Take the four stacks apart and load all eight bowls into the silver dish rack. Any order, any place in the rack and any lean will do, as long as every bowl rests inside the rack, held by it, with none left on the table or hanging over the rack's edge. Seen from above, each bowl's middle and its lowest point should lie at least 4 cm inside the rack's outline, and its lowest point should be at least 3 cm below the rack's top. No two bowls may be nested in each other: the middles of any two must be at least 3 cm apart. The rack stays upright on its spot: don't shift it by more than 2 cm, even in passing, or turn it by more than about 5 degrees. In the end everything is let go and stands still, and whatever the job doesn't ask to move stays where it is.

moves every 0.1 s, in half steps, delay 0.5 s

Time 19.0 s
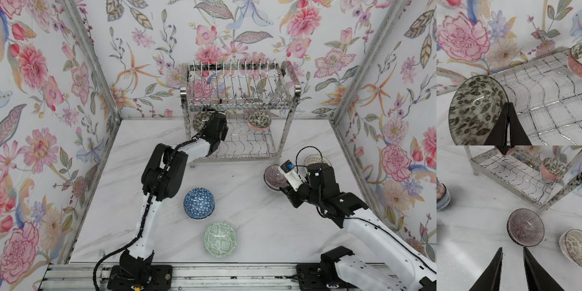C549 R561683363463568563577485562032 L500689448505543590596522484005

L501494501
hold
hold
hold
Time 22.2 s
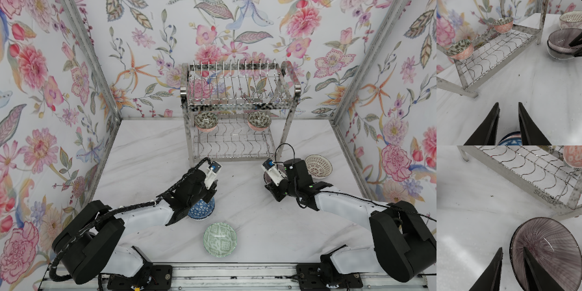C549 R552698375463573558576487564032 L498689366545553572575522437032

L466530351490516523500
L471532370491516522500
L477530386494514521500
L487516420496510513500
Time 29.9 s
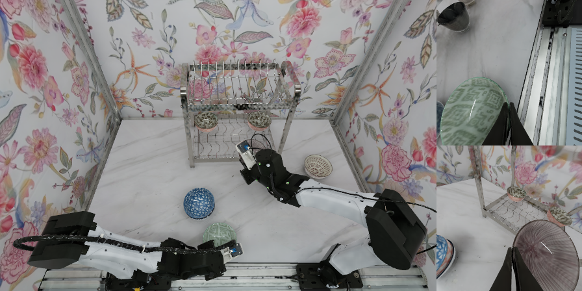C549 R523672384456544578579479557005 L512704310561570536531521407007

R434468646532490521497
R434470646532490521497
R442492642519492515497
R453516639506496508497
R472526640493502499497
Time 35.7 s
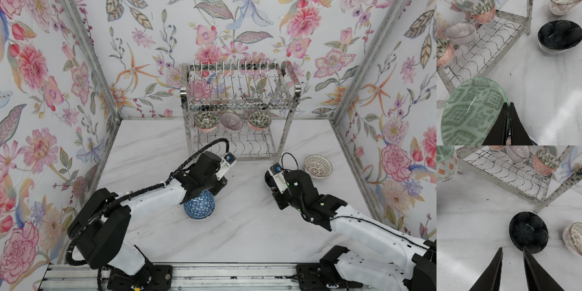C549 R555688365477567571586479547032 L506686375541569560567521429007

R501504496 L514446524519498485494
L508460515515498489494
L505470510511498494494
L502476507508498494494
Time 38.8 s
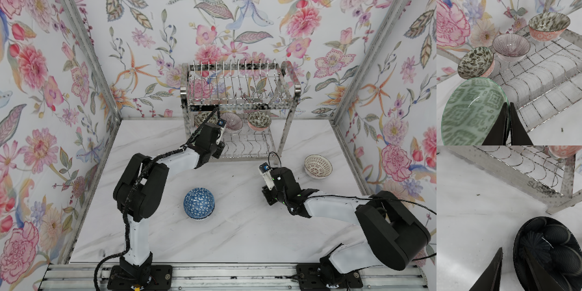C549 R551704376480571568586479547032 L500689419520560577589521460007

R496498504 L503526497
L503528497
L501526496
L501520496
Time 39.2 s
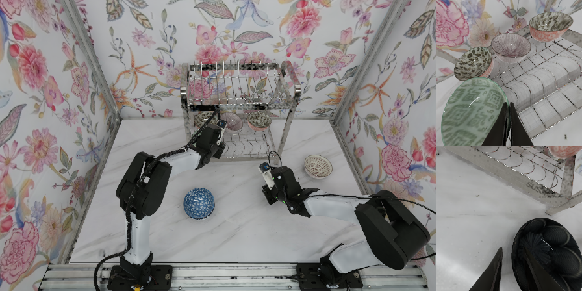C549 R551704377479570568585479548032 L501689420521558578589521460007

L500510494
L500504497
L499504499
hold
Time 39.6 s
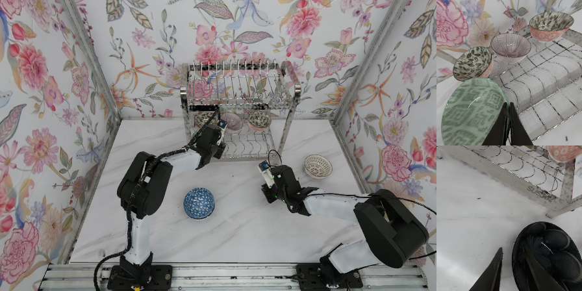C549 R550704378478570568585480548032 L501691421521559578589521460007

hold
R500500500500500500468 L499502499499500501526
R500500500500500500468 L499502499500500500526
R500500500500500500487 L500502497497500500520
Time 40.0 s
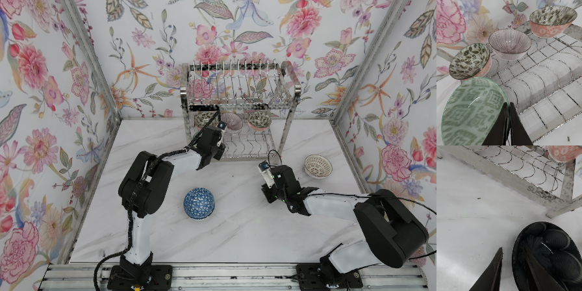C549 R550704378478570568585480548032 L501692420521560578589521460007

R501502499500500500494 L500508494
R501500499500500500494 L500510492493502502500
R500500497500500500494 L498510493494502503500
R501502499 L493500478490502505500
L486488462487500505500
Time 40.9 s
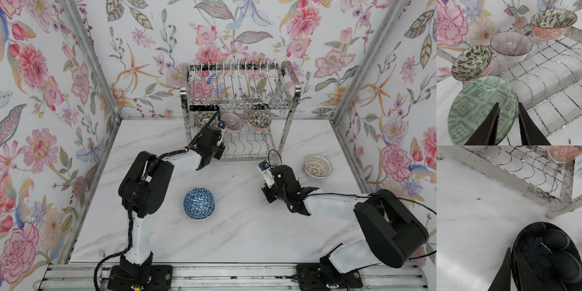C549 R550703378478570568585480548007 L500692421520559578589522461031

R471398511506488500494 L471486343503502500500
R451384515507482501494 L466500336500502500500
R423384519509474502494 L461508339499500501500
R404390515507466501494 L457514338497498503500
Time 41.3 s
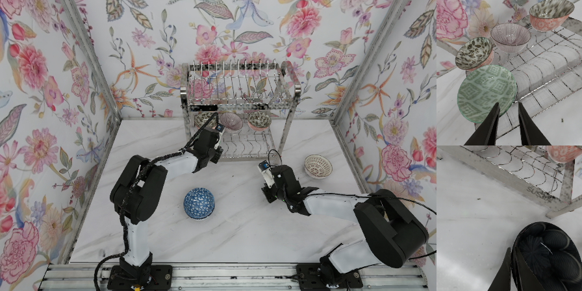C549 R551703378478570568585480549007 L497688410519562576589522459031

R411408514509470502494 L450522339497494506500
R427428517509478502494 L442528338498492509500
R465460508507490501495 L436528345500490508500
R486478503506496500495 L432528350503488508500
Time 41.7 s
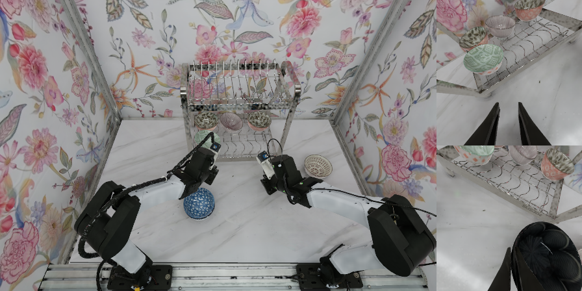C549 R545688382474568569583479552007 L493688382522562575586523455031

R494482500506498500495 L444518372504490504500
R493480502507498501495 L453512392504492501500
R493480502507498501495 L470508426501496501500
R493480502507498501495 L485512448500500503500
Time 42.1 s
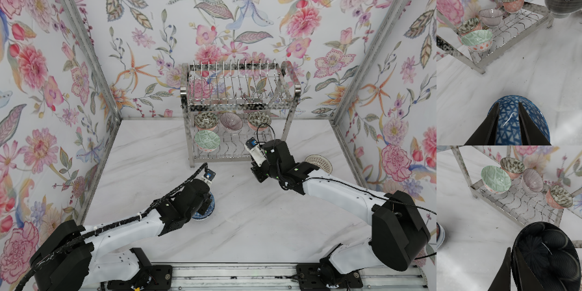C549 R534677385465565568577479560007 L489689355526561575584524451031

R493480502507498501495 L484512479500496506500
R493480502507498501495 L483506498502492504500
R493480502507498501495 L482504505503492506500
R494480503507498501495 L483504506503492506500
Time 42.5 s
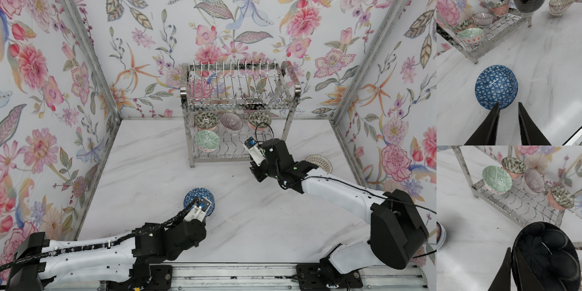C549 R534677385465565567577479560007 L489688333536558573580521444031

R496480504507500501495 L485504505505494507500
R497480506506502503495 L485504505505494507500
R497480506506502503495 L487504505503496506500
R499482504504502504495 L492502503
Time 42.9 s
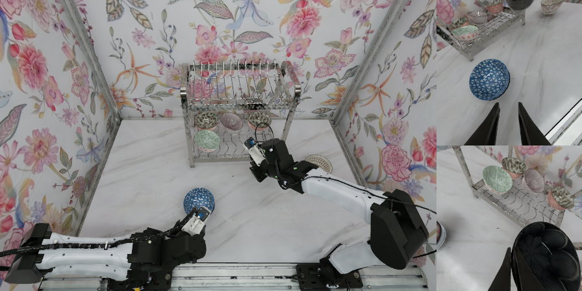C549 R534677384465565567576479561007 L489689330536559572581519444031

R499486504 L496502502
R500492503
hold
hold
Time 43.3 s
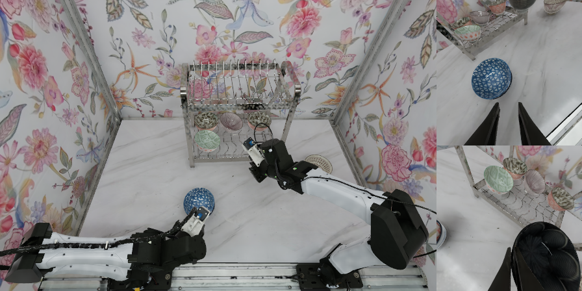C549 R533676385465565568576478561007 L487689330534558574581521446031

hold
hold
R494496533506500505495 L527504514500508494500
R486490566512500511495 L555506526502514489500
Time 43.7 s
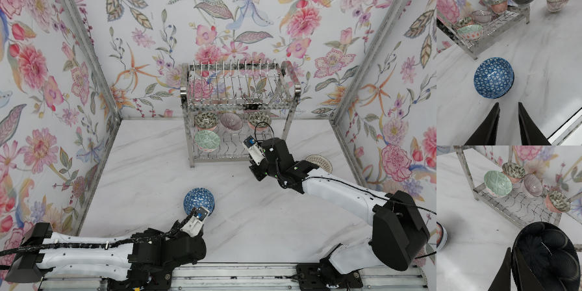C549 R533674385464563569576477560007 L487689331533558574582522447031

R487492608516504515495 L570512545502516486500
R496504635518508513495 L579514553504518484500
R513520637515514511495 L573510556504516484500
R521528631512518508495 L569506555505514483500
R529538611507520507495 L553506543504512487500
R534548599505522507495 L538508532502508489500
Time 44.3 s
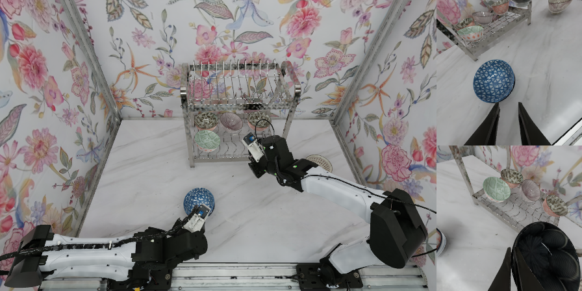C549 R532672392463558572579478558007 L489691335532557575582523447031

R530560565502516504495 L525504515501508493500
R522570542499510501495 L516504504498506496500
R511566518496504499495 L514500497500508494500
R506562505493502499495 L514498497500506494500
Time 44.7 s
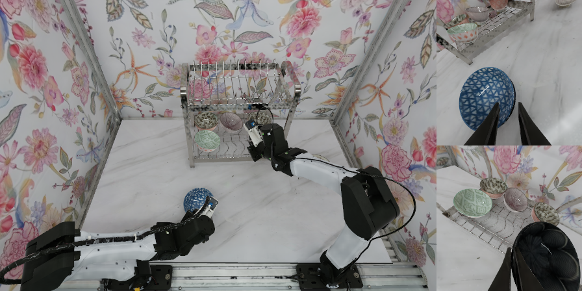C549 R535676413469552579585478548007 L494697345531558575582524448031

R508552500493502499495 L513498498500506494500
R508548497493502499495 L513498498500506494500
R510544495493502496495 L514496497500506494500
R511546494491500498495 L514496497498506493500
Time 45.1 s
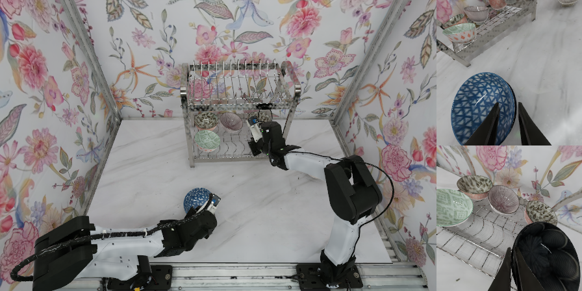C549 R538683421473551581588479542007 L495699347530558575582524448031

R511548494490500496495 L511496497500506494500
R510548493490500496495 L508498497498506496500
R510544493490500496495 L506498497
R507532493494500497495 L503498500
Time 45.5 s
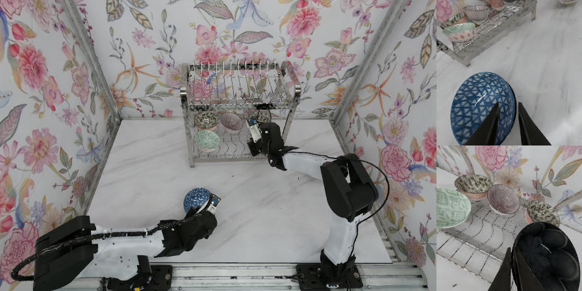C549 R537683422473550582588479542007 L495699347531558576582524448031

R503514497
L500496503
R497494503
R499494501
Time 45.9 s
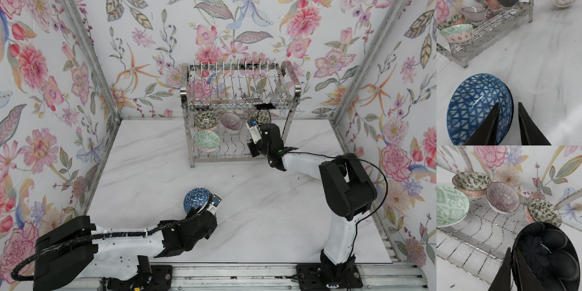C549 R538688421474553581588479542007 L497699346534558574581522446031

hold
hold
hold
R499498499500500500527 L500500500500500500469
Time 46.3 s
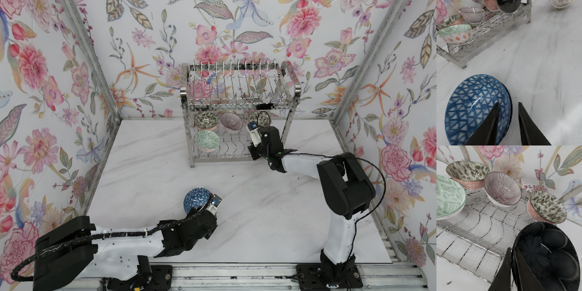C549 R539690421474554580588479542007 L497699346534558574581522445031

R500498500500500500527 L500500500500500500469
R500500500499500499520 L500500500500500500486
R501506496
R503508494494500497500
R503508494
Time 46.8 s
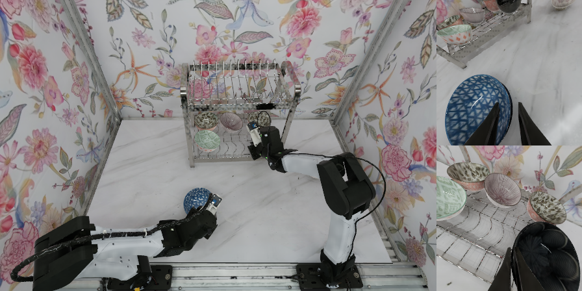C549 R539689421474553580588480542012 L497698346534558574581522445014

R501508496
R501506496
hold
hold
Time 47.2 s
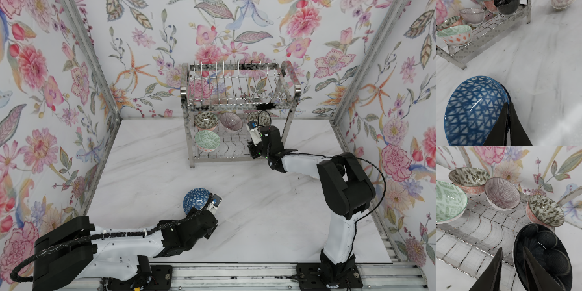C549 R538688422474552581588480542032 L497698346535558574581522445005

hold
R499496501
R499496501
hold
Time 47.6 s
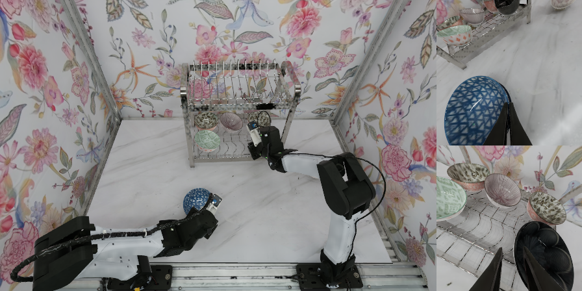C549 R539690421474554580588480542032 L497698346535558574581522445005

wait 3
R507472490 L499468504503498500496
R515448478 L498436509506496500496
R536440452501502499500 L499416507506498500496
R555442431 L505400510507498498496
R591484401495504493500 L505398510506502500496
R614530385487504488500 L502400510501504501496
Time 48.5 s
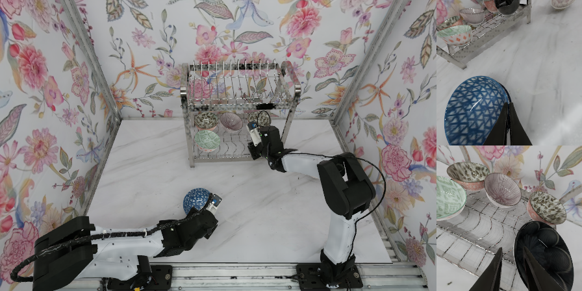C549 R539689421474555580588480542032 L497698346535558574581522445005

R627556386480504487500 L505376524500506497496
R626560393478502488500 L510350536500510492496
R629558401477502492500 L516320550502510483496
R633562400474502493500 L519306556505512477496
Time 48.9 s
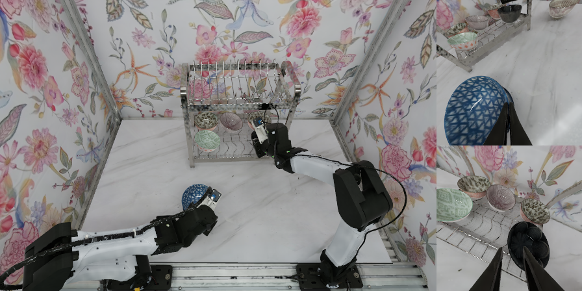C549 R546677413475551583589479540032 L497687346535557574581521445005

R629560410476502494500 L518306560506512476496
R620558417474502495500 L517310562506512476496
R588560434474502498500 L515312560505510474496
R563564446473502500500 L515310557506510473496
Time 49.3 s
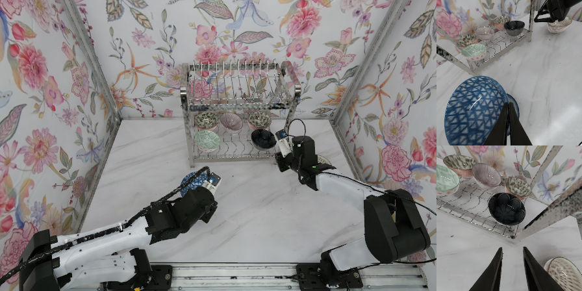C549 R569681397483557580591477535032 L497667352537557574583516447005

R525556461479498499500 L512312558506510473496
R502546472485496502500 L509314558506508473496
R493540478487496502500 L509332555507506474496
R491536481489496503500 L510350548510506477496
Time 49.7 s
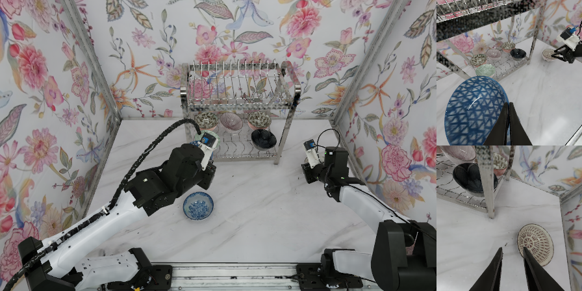C549 R594685387494563577593477527032 L497638364542551575586504449005

R492534482489496503500 L510384534513504482496
R492534482489496503500 L510404525518504487496
R492534482489496503500 L506434511517504491496
R494530483490498502500 L504448504515504492496
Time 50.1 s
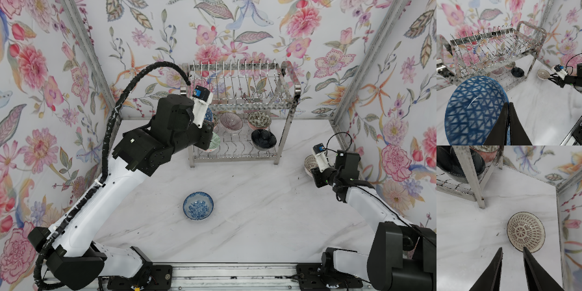C549 R597687385495566575594477527032 L498610377546544577587494451005

R497522489493498502500 L503456500515504492496
R497512494 L503454500515504492496
R499504499 L504452501517506491496
L504452501517506491496
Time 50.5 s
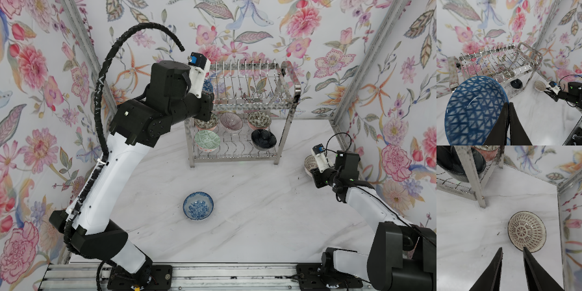C549 R597689384494568574593478528032 L499598382548539579587490452005

L504454501515504492496
L504458501515504492496
L506468503513504495496
L506484503507502498496
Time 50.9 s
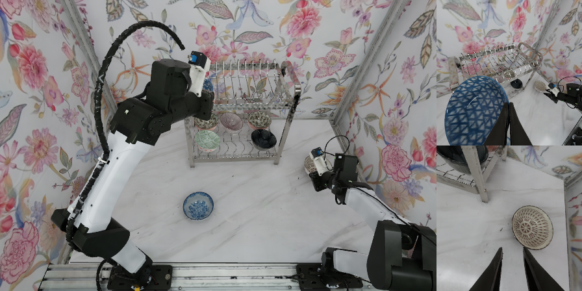C549 R596691383493570571593480529032 L498598382548540578587490452005

L501494501
hold
hold
L500504503
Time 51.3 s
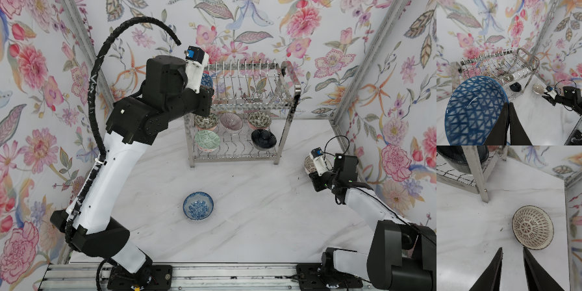C549 R596692382493570571593480530032 L499593382550534579586490450005

L500504503
hold
hold
hold
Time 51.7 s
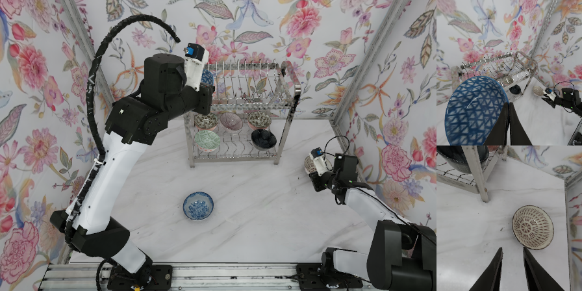C549 R596692382493570571593480530032 L499592382551532580586490449005

hold
hold
hold
R502498542510502498500 L510496528506504500496
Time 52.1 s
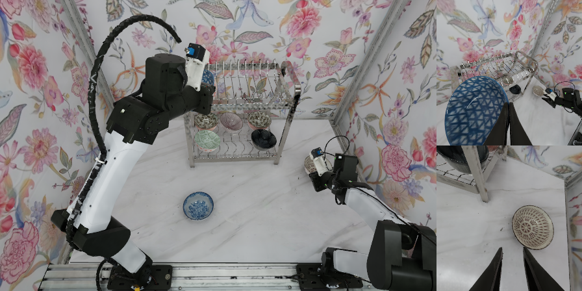C549 R596692382493570571593480530032 L499592383551533580586490449005

R502496583520504496500 L521488557513508498496
R498514602518504498500 L525488597517508496496
R496516605518504498500 L529490619518508495496
R492510588515502498500 L526500628517506494496
R491512565511500500500 L523506625512506492496
R493500543507500501500 L519520618508504491496
R494490527506502500500 L513530616505504491496
R494484519 L510558599497502494496
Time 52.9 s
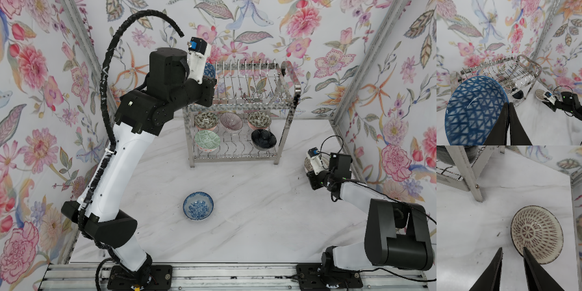C549 R597701391494571570593480529032 L501593396551529581586492449005

R494484516 L508578586491502498496
R494484516 L506560549494502500496
R495484517 L505532521
R496486516 L504518501501502499496
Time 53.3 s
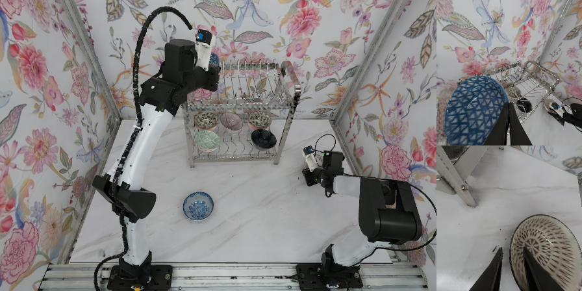C549 R596705396493571570593479530032 L503599418551527582586492450005

R499490510 L502510491501502499496
R500498503 L499498486
L498496482
L498498482
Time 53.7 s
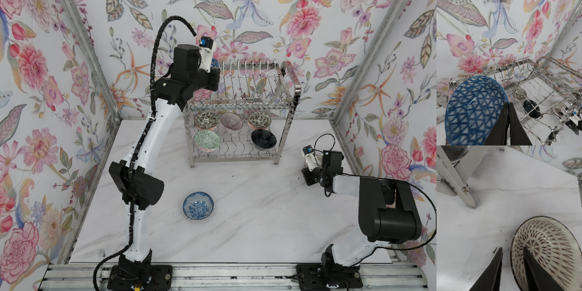C549 R595704397493570571593479530032 L503611429549532581587490452005

L498498482
L498496482
L498498482
L499498483
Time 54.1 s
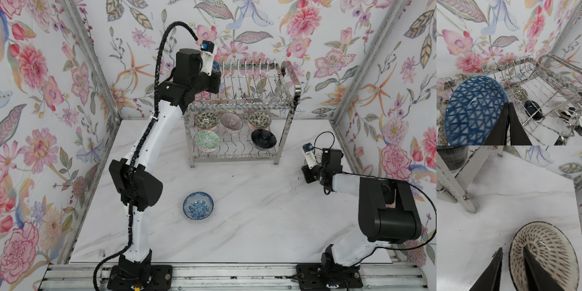C549 R595703398494569572594479528032 L503613430549530582587491451005

L499498486
L501498490
L501498496
L501498496
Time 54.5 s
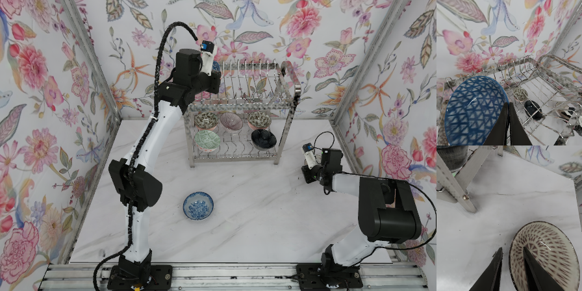C549 R595703398494569572594479528032 L503613430549530582587491451005

L501498499
L503498497
hold
hold
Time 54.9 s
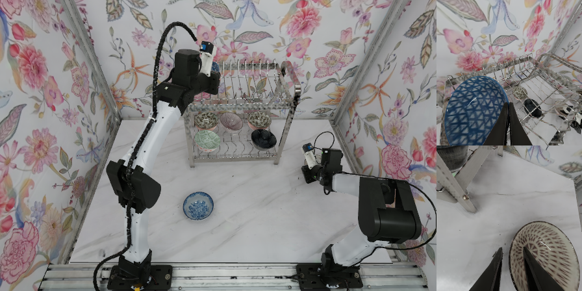C549 R595703398494569572594479528032 L503613429549531581587491451005

R500500500500498500468 L500498500499500499528
R500500500500498500468 L500498500499500499528
R500500500500500500487 L500498500500500500521
R503500500500500500495
R503500500500500500495 L500506503
R501502499500500500495 L499508504
R500500500 L499508504
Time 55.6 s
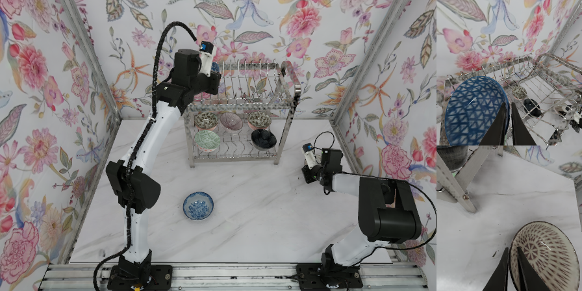C549 R595703398494569572593479529007 L503612428550531581586490451031

R500460506504500501495 L496484496504500498500
R499420510507500501495 L492460488510498495500
R489388503507502504495 L487454467511498497500
R479360497510502507495 L484450447514500499500
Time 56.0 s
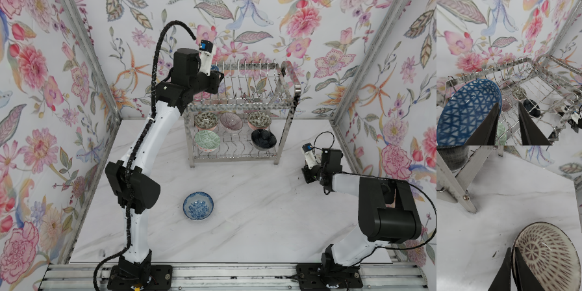C549 R595703398494569572593479529007 L503611428550530581586490451032

R461334486513504512495 L478484417510500507500
R448326471511504515495 L476522399503502514500
R439318463512506519495 L482566393498504520500
R438314461514508521495 L486582397495504523500
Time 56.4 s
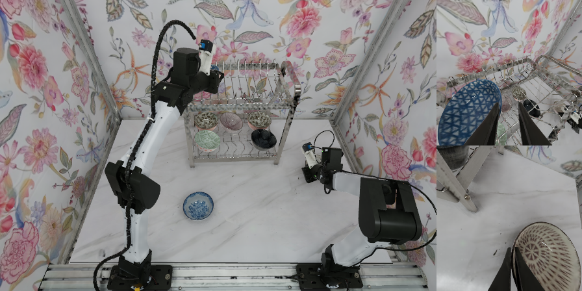C549 R595699398494571570594480529007 L502609427550528582586490450032

R438318461515510522495 L485604404494504524500
R436322463515510522495 L482618407493504526500
R435330467514508524495 L478634403493504529500
R435334473514508524495 L476642399491504530500
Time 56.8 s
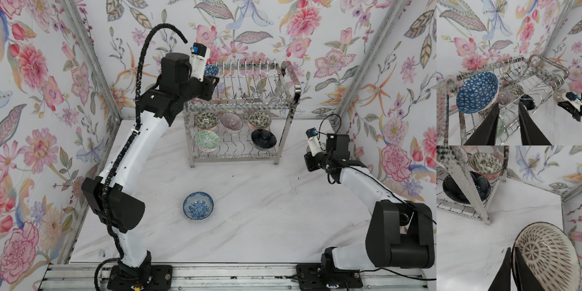C549 R587674396489565575595484528007 L498608409552529581585493448032

R435330476517506523495 L475648398490504532500
R433330479518504525495 L472650398488502530500
R434340486517502523495 L469656401487500532500
R437346488517500523495 L465662400486498533500
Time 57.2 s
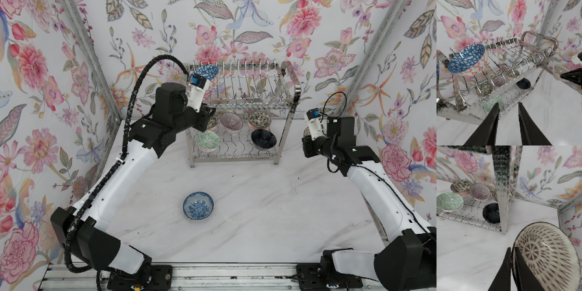C549 R575647392482558579596493527007 L496624390552539576583499444032

R443356494518498522495 L462664400486496533500
R446364497516496521495 L456668400484494535500
R459388500516498518495 L452668401486492536500
R470408503518498513495 L449668402486490536500
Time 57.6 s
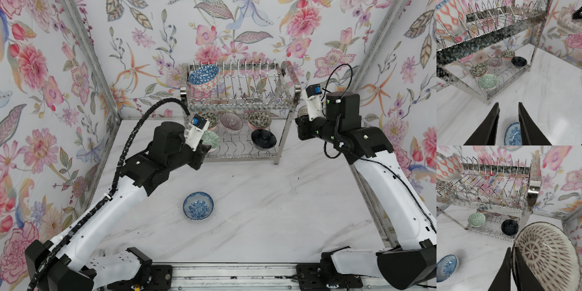C549 R561621390473549583595502530007 L492645369550550571579506439032

R491440498514500508495 L452656410487490534500
R504454496514502505495 L454644417489490533500
R508460494514502505495 L468608440493494526500
R508460494514502505495 L480584457494498521500
